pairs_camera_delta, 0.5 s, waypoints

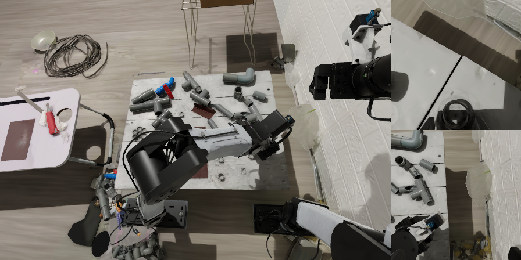R 310 -94 436, 11 -6 99, 99 1 -11, 95. L 250 47 696, 51 11 85, 50 77 -40, 38. Camera 700, -11 -40 -91

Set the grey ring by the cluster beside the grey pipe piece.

R: position x=+0 y=+0 z=+0 | L: position x=+6 y=-1 z=+5 rotation rx=-0.1 ry=+0.1 rz=+0.5 grip=+1
